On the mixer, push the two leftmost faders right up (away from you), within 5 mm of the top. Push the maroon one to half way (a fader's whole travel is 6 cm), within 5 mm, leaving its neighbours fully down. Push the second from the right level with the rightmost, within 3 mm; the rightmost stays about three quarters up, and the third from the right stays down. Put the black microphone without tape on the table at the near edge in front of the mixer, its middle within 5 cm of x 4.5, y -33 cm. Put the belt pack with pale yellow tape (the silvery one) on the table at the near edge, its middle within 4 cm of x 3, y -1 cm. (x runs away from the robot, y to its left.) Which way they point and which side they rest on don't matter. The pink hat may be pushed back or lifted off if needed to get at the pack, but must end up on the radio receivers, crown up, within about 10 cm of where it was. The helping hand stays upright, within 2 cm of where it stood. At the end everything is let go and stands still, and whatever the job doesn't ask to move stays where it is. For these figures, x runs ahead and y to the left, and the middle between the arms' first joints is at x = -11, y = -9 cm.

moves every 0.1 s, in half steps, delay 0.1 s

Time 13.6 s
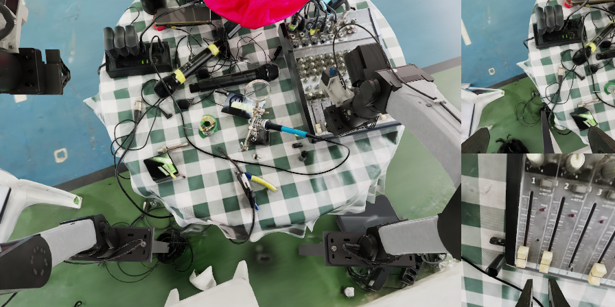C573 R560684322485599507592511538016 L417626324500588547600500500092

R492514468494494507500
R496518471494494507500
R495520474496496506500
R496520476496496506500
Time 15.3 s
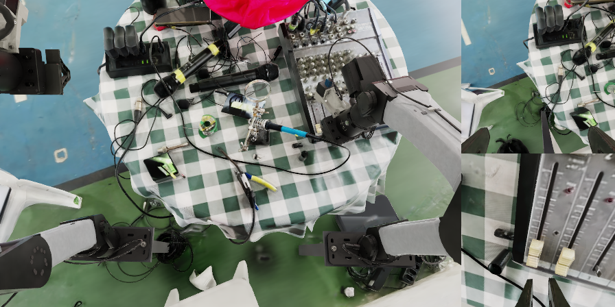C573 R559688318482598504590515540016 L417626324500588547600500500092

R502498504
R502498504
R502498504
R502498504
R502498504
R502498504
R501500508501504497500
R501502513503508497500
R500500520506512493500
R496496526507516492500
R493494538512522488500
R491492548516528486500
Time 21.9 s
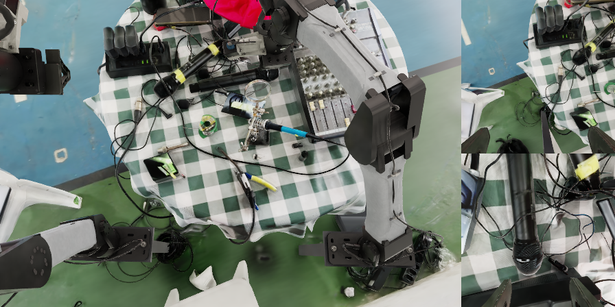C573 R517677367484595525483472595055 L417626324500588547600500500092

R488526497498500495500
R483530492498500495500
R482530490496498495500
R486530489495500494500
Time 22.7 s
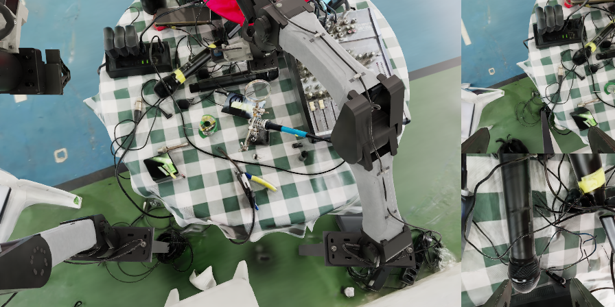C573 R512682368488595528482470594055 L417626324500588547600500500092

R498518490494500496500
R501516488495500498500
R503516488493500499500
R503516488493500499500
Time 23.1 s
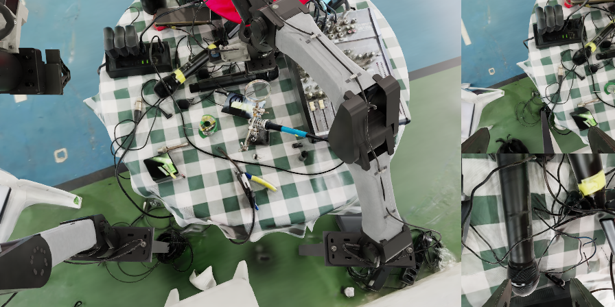C573 R512682368489595529482469593055 L417626324500588547600500500092

R502516486492500497500
R502516486492500497500
R501516488493498499500
R501512493
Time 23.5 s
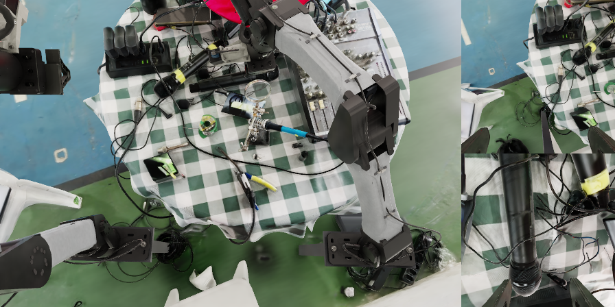C573 R512683368490596528482471594055 L417626324500588547600500500092

R502508495
R502508495
R502508495
R502508495
R500506496
R501504497
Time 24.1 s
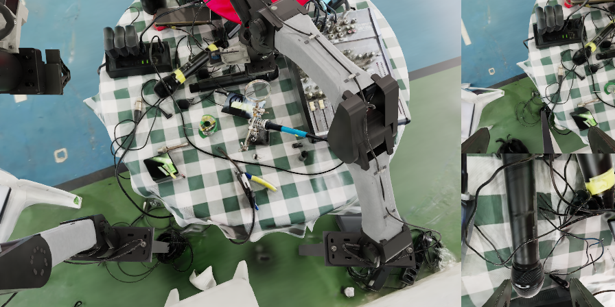C573 R512684367490596527482472594055 L417626324500588547600500500092

hold
hold
hold
hold
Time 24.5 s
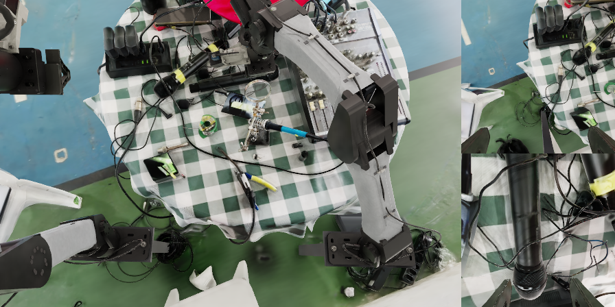C573 R512684366490596526481473594055 L417626324500588547600500500092

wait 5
R515506500503502497500
R532516499505504491500
R533526500504504489500
R530514513507504492500
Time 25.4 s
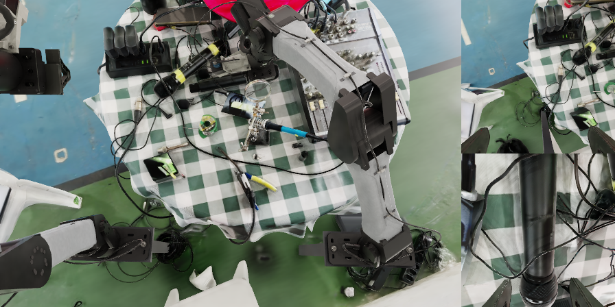C573 R514693364493597521480478595055 L417626324500588547600500500092

R521492521510504498500
R518496520508504499500
R513502518507504497500
R509508516505502498500
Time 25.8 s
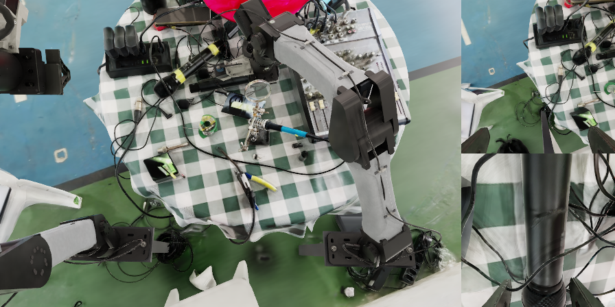C573 R515695366493597523481476595055 L417626324500588547600500500092

R509512516505502496500
R510518513
R511522510
R513524509
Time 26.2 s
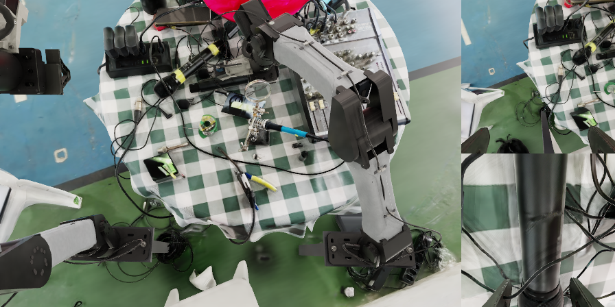C573 R515697366492597524480475595055 L417626324500588547600500500092

R513522509502504495500
R513522509502504495500
R513518509502504495500
R513512509502504495500
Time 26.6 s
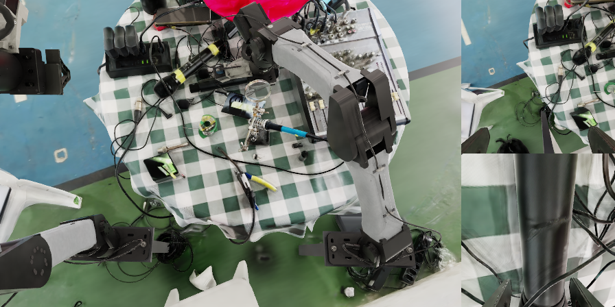C573 R515699366493597524480475595055 L417626324500588547600500500092

R513508509503504497500
R513506509503504497500
R513504509503504497500
R511502510503504497500
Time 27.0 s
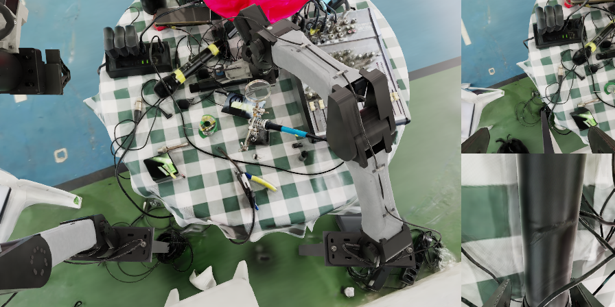C573 R515700366493597524481475595055 L417626324500588547600500500092

R511502510
R506502508
R502500505
R500498504
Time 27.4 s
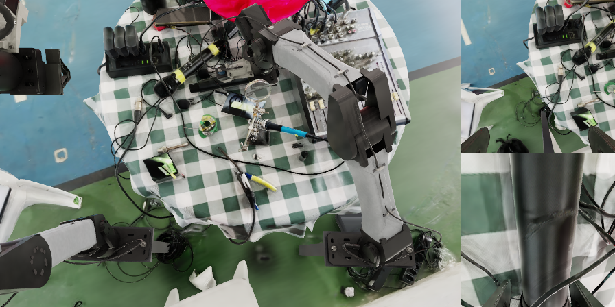C573 R516700367494597524481475595055 L417626324500588547600500500092

R500498504
R500498504
hold
hold
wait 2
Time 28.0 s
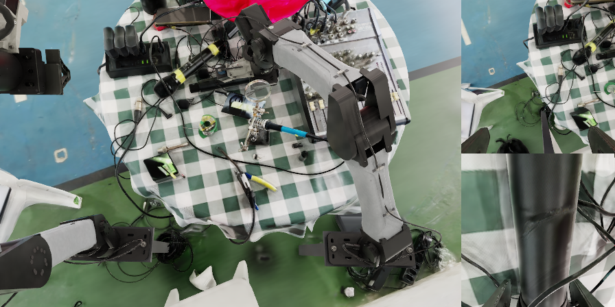C573 R517700368495597525481475595055 L417626324500588547600500500092

hold
R499500498500500500460
R499498498500500500460
R499498498500500500460
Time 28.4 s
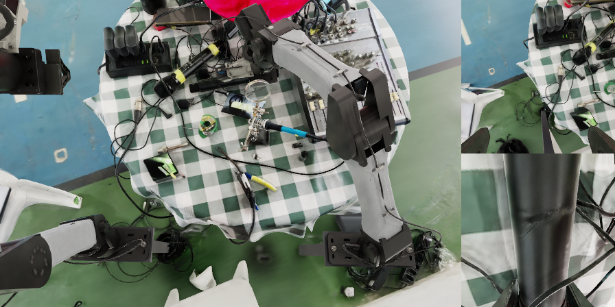C573 R517700368495597525481474595043 L417626324500588547600500500092

R499498498500500500460
R499498498500500500460
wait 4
R498472496504500489490
R495448494507500477490
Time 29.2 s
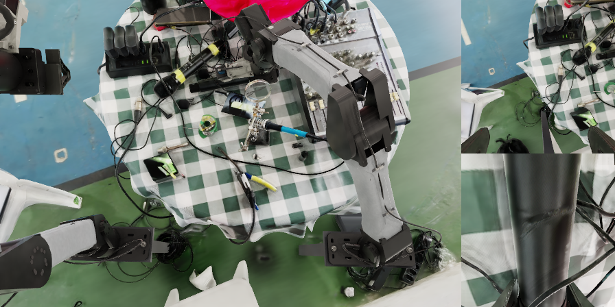C573 R517700367496597524482475595044 L417626324500588547600500500092

R497422503517498466490
R486410513527494462490
R488402517530494460490
R493398523533496461490
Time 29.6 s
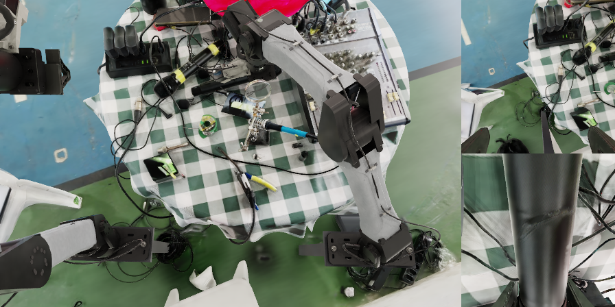C573 R517691365516595528474477594044 L417626324500588547600500500092

R520394530533496461490
R546392534530498460490
R581394534523500463490
R603396535517498466490
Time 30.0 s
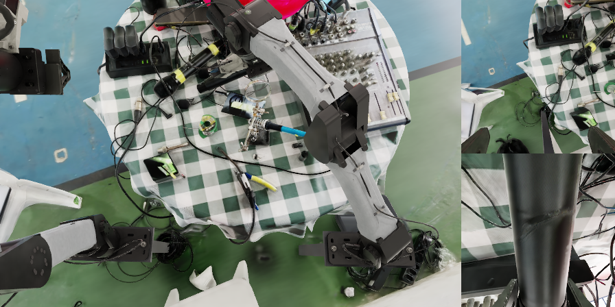C573 R523678368535586537467474591044 L417626324500588547600500500092

R610410525512500477490
R611406518508500488490
R601396505506500495490
R564398502511496500490
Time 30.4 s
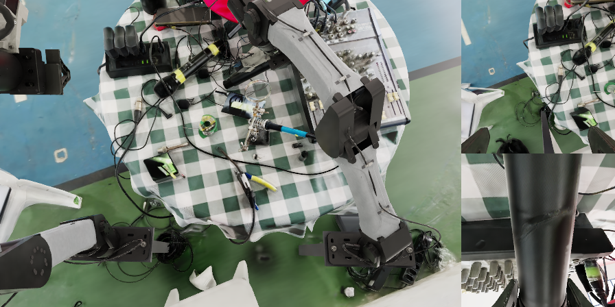C573 R540673371543584533468480593044 L417626324500588547600500500092

R558404498510496502490
R567414494505496502490
R573420491503496503490
R564424495504498505490
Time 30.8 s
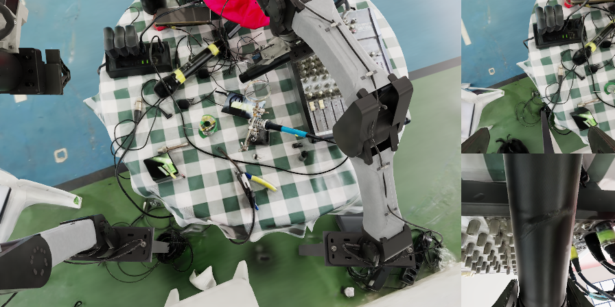C573 R551668370544584531469482593044 L417626324500588547600500500092

R553424496507498506490
R542430492507496506490
R536432488505494506490
R534432487505496506490
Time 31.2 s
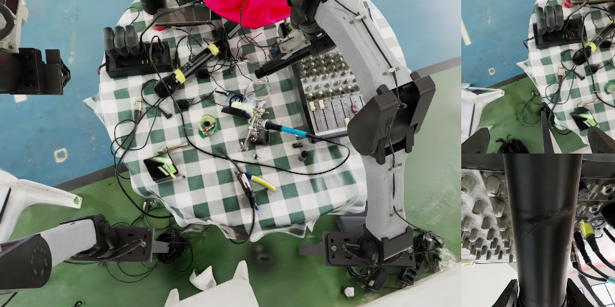C573 R557665371543585530470483594044 L417626324500588547600500500092

R530436489507496506490
R524440489506496504490
R521440488506496504490
R519440489506496504490
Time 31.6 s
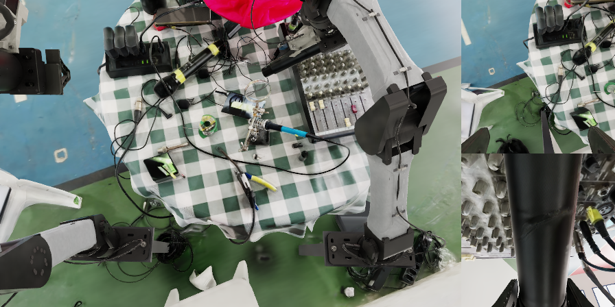C573 R561664370543586528470485594044 L417626324500588547600500500092

R520436491509496505490
R521434493511496506490
R515432493511496506490
R510436493513496505490
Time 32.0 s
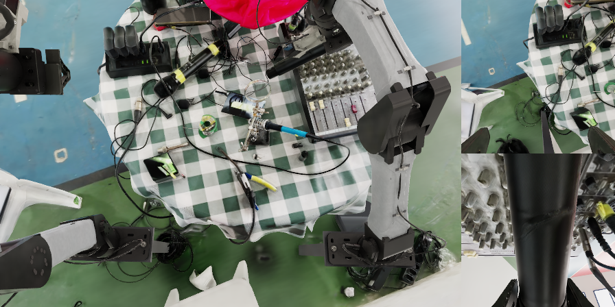C573 R563663370543586527470486594044 L417626324500588547600500500092

R506440493511496506490
R503442492511496504490
R504442494511496504490
R504442494512496503490
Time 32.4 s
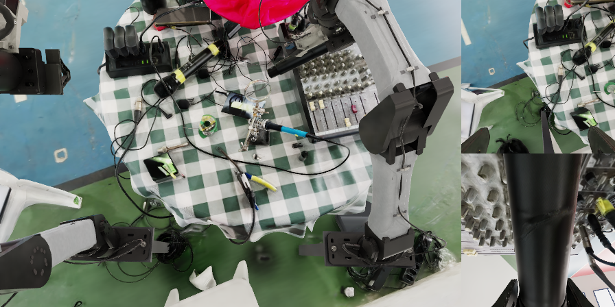C573 R564662370543586527470485594044 L417626324500588547600500500092

R503444497513498505490
R505456496511498504490
R504480498
hold
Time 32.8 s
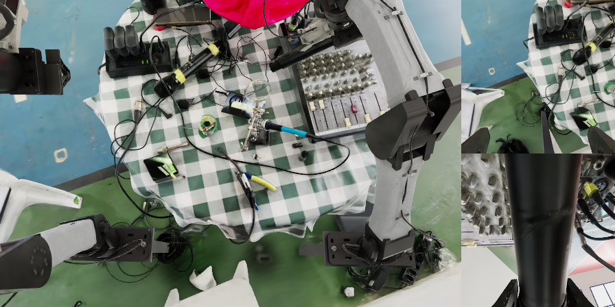C573 R564654369541585533469479593044 L417626324500588547600500500092

R498514501
R496514502
R498514501
R498512501
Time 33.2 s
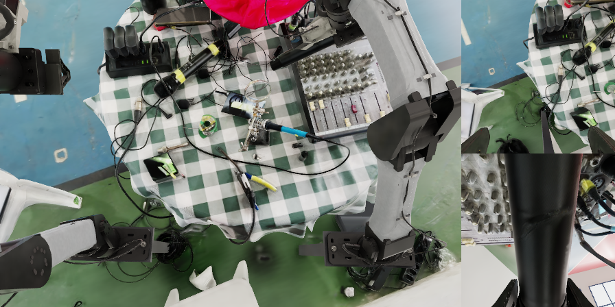C573 R564654369540585533469479593044 L417626324500588547600500500092

R498512501
R498510501
R498508501
R498508501
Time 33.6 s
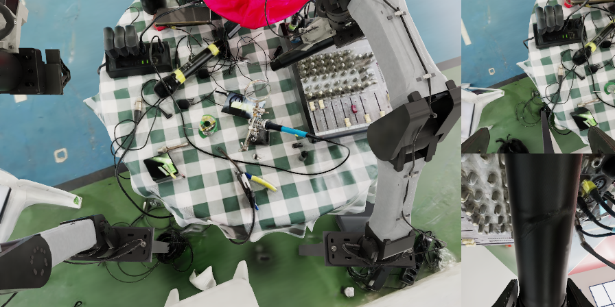C573 R564655369540586532469480593044 L417626324500588547600500500092

R498508501
R498506501
R498506501
R519500478494502507490
R538492457491502515490
R553476437492504521490
R540448453502502519490
R535434451507500521490
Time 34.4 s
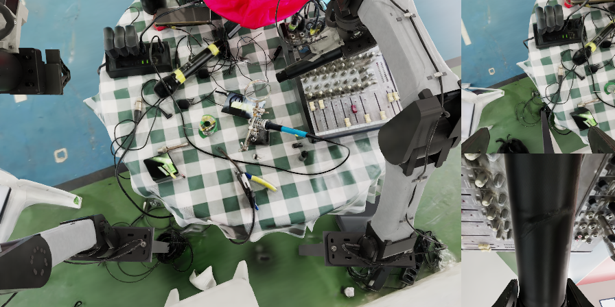C573 R572657362536590524474485595044 L417626324500588547600500500092

R535448442502498523490
R541460431494498527490
R533464452498498521490
R527466444497496523490
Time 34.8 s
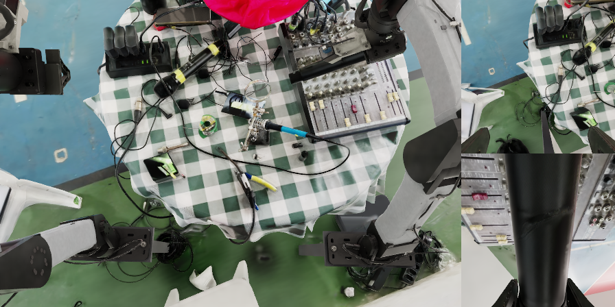C573 R580652354527594522478484596044 L417626324500588547600500500092

R523470430494496527490
R527468418493496529490
R519466439499496522490
R506470436500494520490
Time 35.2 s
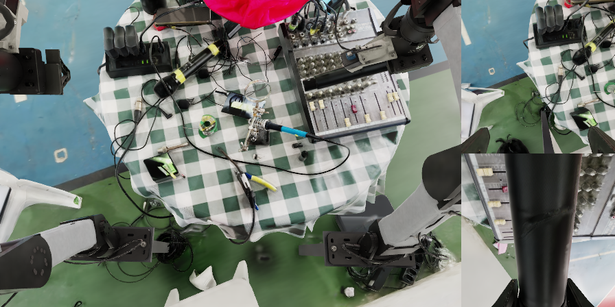C573 R586649344519597518481485597044 L417626324500588547600500500092

R497480425498494521490
R496482409496494521490
R498478433501496517490
R489480432502494514490
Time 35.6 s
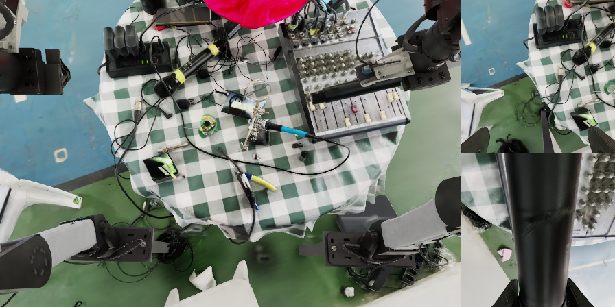C573 R587647333512598517482486597044 L417626324500588547600500500092

R479490424500494515490
R477494410498494516490
R481490434501496513490
R479490435501496513490
